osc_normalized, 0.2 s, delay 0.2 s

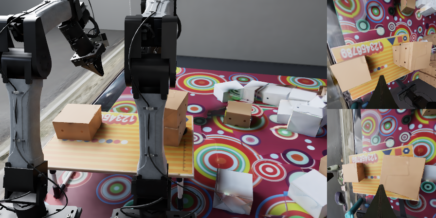R 380 -116 234, 38 18 -91, -16 -95 -25, 0. L 418 64 219, 21 -37 -90, -28 -91 31, 0. Camera -430 -195 579, 86 5 -50, 6 -100 0

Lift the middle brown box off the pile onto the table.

[-0.023, -0.183, -0.003, 0.002, 0.017, -0.035, 1.00, 0.011, -0.175, 0.007, -0.001, 0.001, -0.037, 1.00]
